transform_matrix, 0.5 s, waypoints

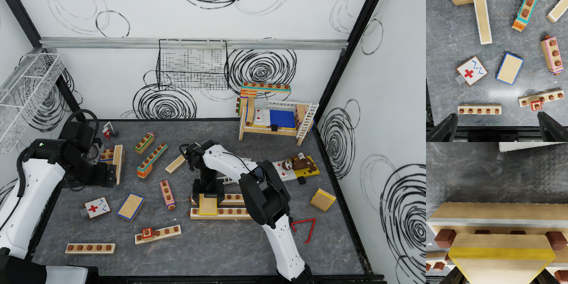R 277 -48 54, -25 1 -97, -1 -100 -1, 64. L 265 291 227, 26 0 -97, 0 -100 0, 90. Camera -131 -49 897, 64 -2 -77, -1 -100 1
right matrix: 0.968 -0.008 -0.252 0.277 -0.006 -1.000 0.009 -0.048 -0.252 -0.007 -0.968 0.054; gripper: 0.064
left matrix: 0.967 -0.004 0.255 0.265 -0.005 -1.000 0.003 0.291 0.255 -0.004 -0.967 0.227; gripper: 0.090

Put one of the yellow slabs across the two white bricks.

right matrix: 0.962 -0.009 -0.272 0.275 -0.010 -1.000 -0.003 -0.049 -0.272 0.006 -0.962 0.054; gripper: 0.022
left matrix: 0.967 -0.005 0.255 0.265 -0.006 -1.000 0.003 0.291 0.255 -0.005 -0.967 0.227
